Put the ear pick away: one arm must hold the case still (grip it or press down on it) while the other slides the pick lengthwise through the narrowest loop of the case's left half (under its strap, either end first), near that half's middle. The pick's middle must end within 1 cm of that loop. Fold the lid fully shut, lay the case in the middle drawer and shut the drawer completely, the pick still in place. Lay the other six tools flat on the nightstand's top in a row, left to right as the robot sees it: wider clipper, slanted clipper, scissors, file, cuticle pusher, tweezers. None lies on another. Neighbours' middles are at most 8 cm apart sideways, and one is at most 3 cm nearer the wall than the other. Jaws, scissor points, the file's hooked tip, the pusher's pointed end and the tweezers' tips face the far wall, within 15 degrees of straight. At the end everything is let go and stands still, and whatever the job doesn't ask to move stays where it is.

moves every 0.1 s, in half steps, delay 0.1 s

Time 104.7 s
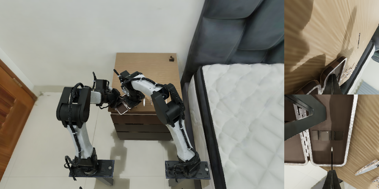C556 R491717374500600499582501558001 L477721389564566540547426548000

L498506494
L499506496
L499506496
L498506494
L498506494
L499506496
L498506494
L498506494
L498506494
R499500502 L498506494
R497500505 L498506494
R494500508 L498506494
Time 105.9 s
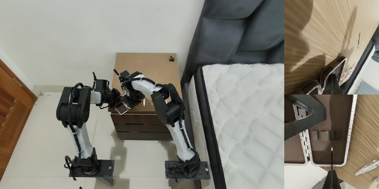C556 R491717374500600498582501557001 L477721389564566540547426548000

R493500510 L498506494
R491502511 L498506494
R491502511 L499506496
R491502513 L498506494
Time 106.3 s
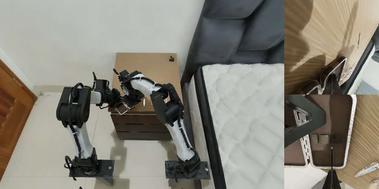C556 R490717375501600498582501557001 L477721389564566540547426548000

R491502513 L498506494
R491502513 L498506494
R491502511 L498506494
R491502513 L498506494
